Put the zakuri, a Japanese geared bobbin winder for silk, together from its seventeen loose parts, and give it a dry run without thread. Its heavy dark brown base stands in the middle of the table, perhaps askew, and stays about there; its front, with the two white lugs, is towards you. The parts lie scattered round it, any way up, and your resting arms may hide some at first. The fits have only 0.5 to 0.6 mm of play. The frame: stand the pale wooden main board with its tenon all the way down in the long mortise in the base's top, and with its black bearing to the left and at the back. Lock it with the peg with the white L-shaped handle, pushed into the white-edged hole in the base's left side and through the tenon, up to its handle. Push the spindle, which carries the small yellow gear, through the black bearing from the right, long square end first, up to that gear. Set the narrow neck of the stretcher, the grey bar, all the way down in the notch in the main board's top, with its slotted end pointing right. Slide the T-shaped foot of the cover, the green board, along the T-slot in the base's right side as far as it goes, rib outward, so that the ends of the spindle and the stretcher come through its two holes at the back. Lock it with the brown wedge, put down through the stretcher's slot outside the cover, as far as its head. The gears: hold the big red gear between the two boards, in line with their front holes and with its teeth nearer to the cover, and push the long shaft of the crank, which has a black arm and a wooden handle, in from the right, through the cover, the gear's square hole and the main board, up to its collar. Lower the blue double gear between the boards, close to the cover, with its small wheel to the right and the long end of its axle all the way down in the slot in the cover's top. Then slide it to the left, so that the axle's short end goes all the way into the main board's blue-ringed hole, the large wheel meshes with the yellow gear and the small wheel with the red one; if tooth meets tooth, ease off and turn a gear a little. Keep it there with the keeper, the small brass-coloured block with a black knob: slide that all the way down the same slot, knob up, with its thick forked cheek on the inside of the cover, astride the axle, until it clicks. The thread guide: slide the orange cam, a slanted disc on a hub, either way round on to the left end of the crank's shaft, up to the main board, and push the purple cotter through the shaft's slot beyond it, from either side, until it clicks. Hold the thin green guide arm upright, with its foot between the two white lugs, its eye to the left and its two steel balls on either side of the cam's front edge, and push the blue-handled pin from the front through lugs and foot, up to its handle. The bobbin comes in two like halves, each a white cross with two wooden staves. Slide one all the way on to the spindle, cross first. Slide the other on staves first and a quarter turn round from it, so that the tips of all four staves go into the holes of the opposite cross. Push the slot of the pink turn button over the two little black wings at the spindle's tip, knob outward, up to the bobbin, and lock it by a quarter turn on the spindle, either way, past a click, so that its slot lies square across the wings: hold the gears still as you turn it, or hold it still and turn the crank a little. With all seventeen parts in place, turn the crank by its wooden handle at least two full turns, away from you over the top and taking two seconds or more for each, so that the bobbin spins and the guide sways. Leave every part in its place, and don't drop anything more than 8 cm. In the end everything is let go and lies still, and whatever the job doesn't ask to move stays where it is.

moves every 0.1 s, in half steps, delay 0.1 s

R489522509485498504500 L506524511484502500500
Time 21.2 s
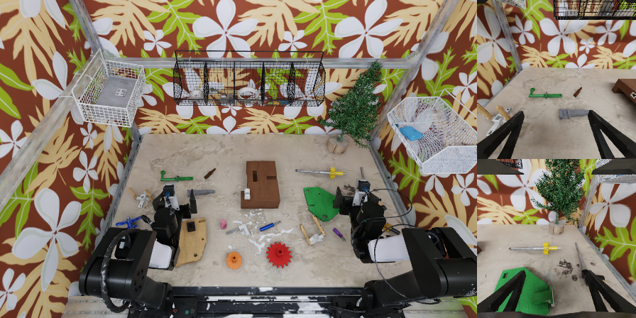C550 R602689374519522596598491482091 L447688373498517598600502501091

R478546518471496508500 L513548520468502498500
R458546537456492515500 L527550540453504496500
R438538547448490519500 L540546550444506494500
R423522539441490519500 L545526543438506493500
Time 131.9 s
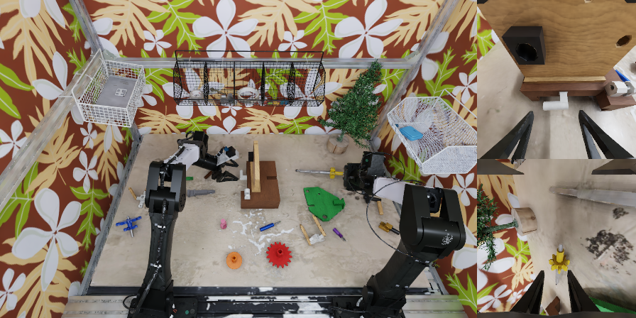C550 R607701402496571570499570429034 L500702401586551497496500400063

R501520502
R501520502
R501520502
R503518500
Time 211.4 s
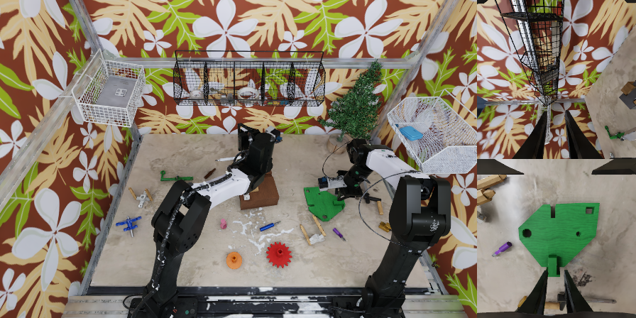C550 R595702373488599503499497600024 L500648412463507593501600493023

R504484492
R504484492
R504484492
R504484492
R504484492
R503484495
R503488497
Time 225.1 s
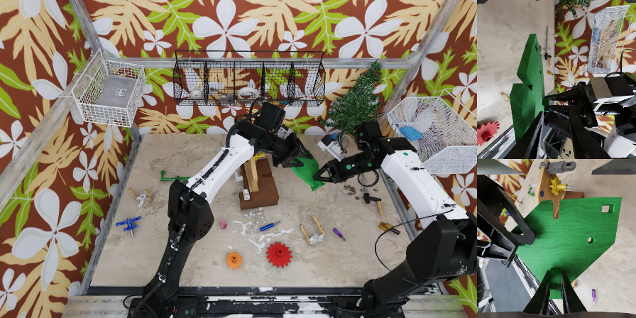C550 R562661366437575519571547552016 L555650375586551497551414501033

R503510503 L416470501
R503510503 L421482497
R504510505 L438494491
R506510508 L451506493
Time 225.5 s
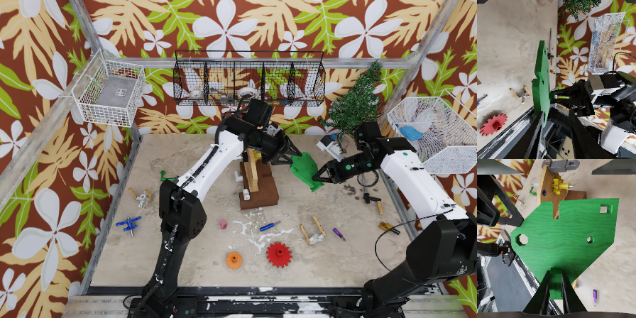C550 R561661365436575518570548553016 L546649376586551497551414502033

R506510508 L469506497
R504516499495502494490 L496464498514500492500
R499512498 L495454497515500493500
R499512498 L495454497513500494500
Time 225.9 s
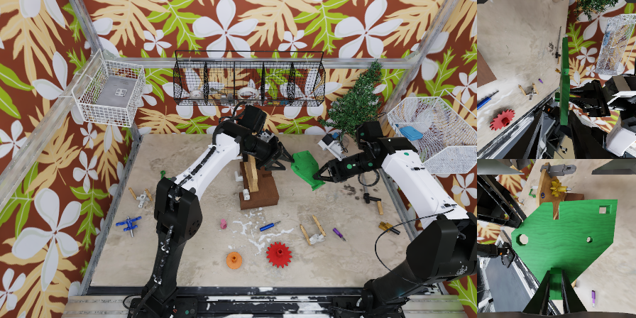C550 R562661367436574520571547553016 L542656375584554495555416506034

R499510498 L493454495512500496500
R502510499 L493454495512500496500
R502510499 L493452495513500494500
R502510499 L495452497513500494500
R502510499 L495452497512500493500
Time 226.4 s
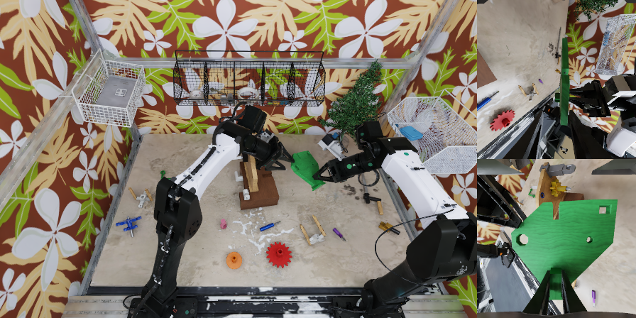C550 R562661367436575520571547552016 L542656376584555495555417506034

R503510500 L495454494511500494500
R504510499 L496458495509500492500
R503510497 L502464496508502491500
R503510497 L504474499507502492500
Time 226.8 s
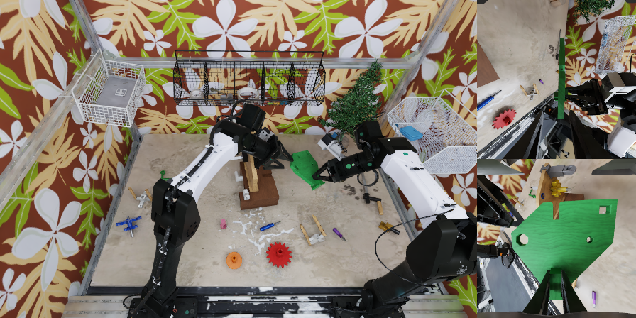C550 R561661367436574520571547552016 L541653375583556498556417504034

R502508496 L507488502502502493500
R502506496 L508496504
R502504496 L507498502
R501504494 L506500501
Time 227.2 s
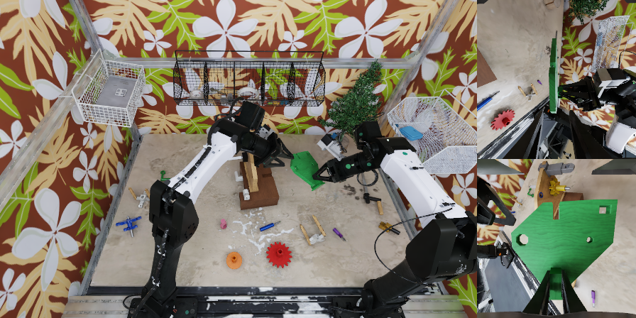C550 R562662367437575520572547552016 L541651375584554500554416502034

R499502496 L504502502
R500502497 L503506500
L501506502
L501508502
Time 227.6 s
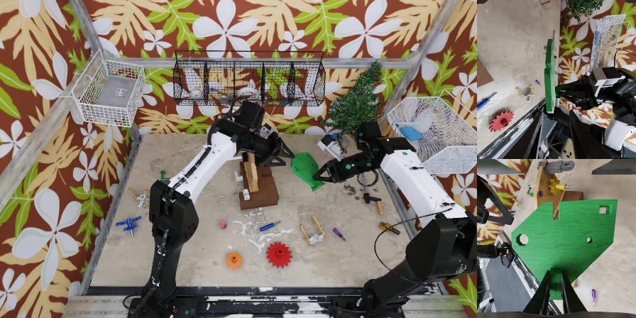C550 R562662367437575519572547551016 L542650375585552499552415501034

L500508503
L500508503
L500508503
L500508503
L501508502
L501508502
L501508502
L501508502
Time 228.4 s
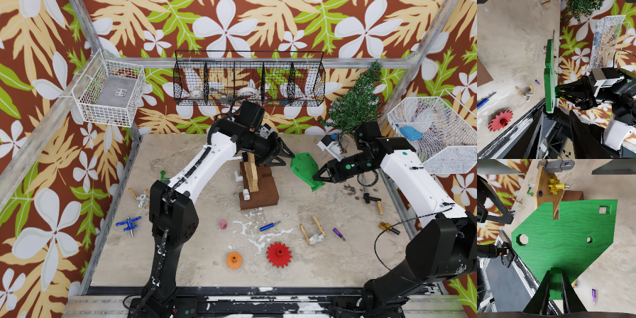C550 R562662367437576519572547551016 L542650375585552499552415502034

L500504500
hold
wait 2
L500504503499496498508
L501508504498494494508
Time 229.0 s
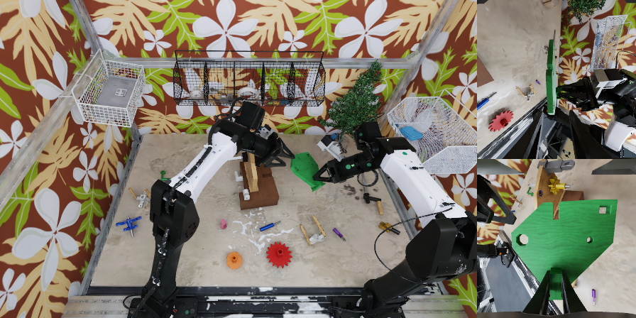C550 R562662367437576519572547551016 L542651375585552499552415502036

L500516503495492494505
L496510501495490491500
L504488499501492489500
L512472498507496489500
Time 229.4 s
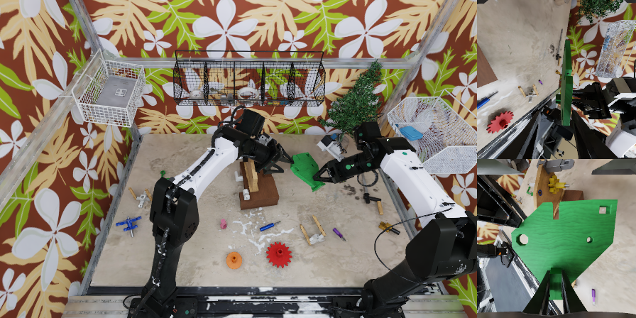C550 R562662366438576518572547551016 L542659376585553498553416510042

R498494501 L520470499509496492500
R498494501 L525476496509498492500
R498494501 L529486497509498495500
R498494501 L535496495507500497500
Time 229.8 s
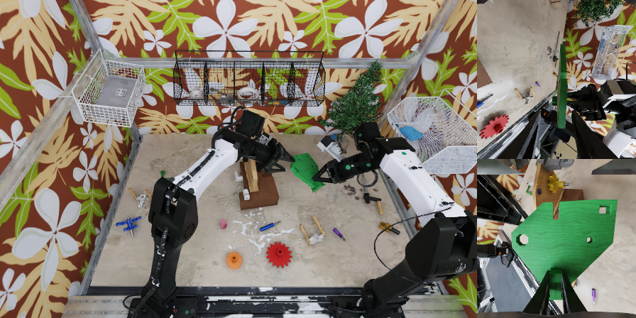C550 R562663366438576518572547551016 L544658377587550500550414511042

R498494501 L537504496507500499500
R498494501 L540514499
R498496501 L528514503
R497496500 L519510505
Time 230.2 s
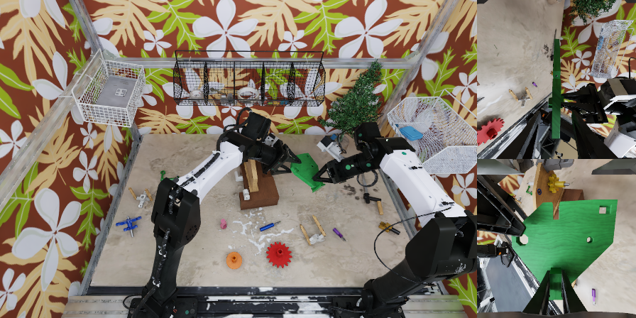C550 R562663366438576518572547551016 L548659375587549499549413509042

R498496501 L511500507
R500496500 L508496507
L507498505
L508498504
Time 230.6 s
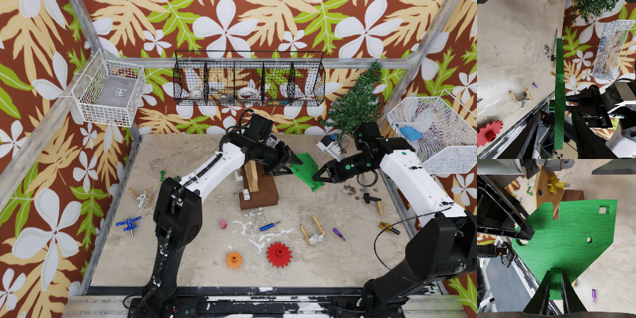C550 R562663367437576518572547551016 L549660375587549500549413510042

L507498502
L506498501
hold
hold
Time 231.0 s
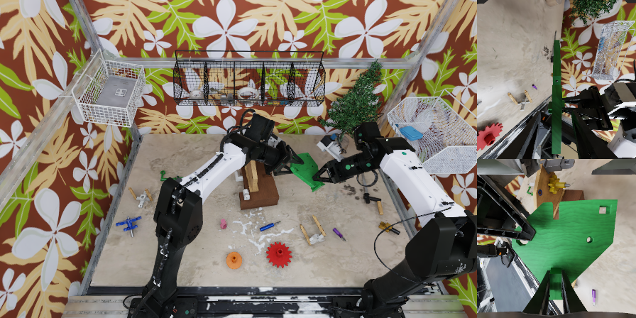C550 R562662367437576518572547551016 L550660376587549501549413508042

L500500500500500500460
L500500500499500498460
L500500500499500498480
L500498500499500498491
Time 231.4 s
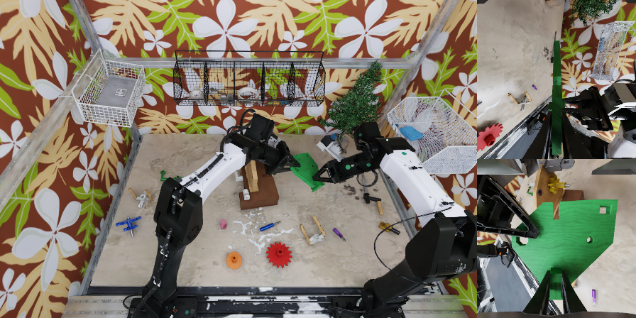C550 R562662367437576518572547551016 L550660376587550502549413508010

L500500500499500498491
L500500500499500498491
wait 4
R499498498500500500514
R497498500500500500512
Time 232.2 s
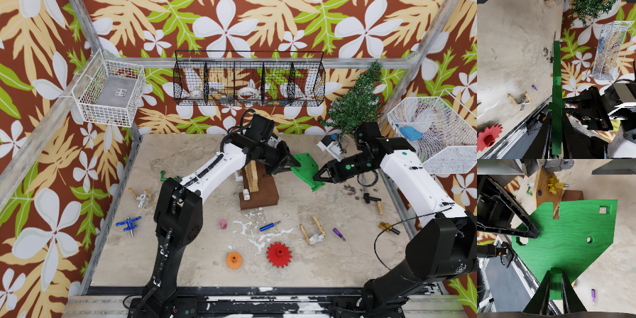C550 R562662367438576519572547551016 L550660376587549502549413508011

R497498500501500502510
R500506500 L500496497
R501510502 L499496498
R501510502 L499496498
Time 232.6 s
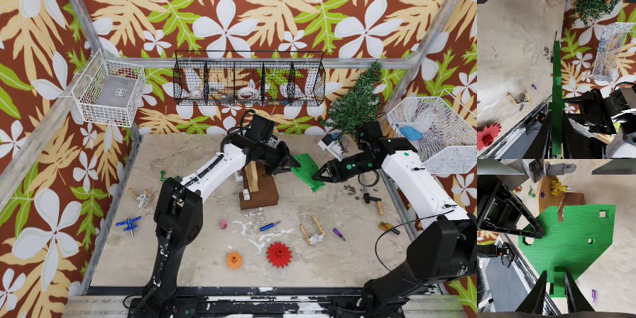C550 R562661366437575520571547552027 L550660376587549501549413510011

R501510502 L499496498
R503510500 L500496497
R502512499 L500496497
R502510499 L499496498
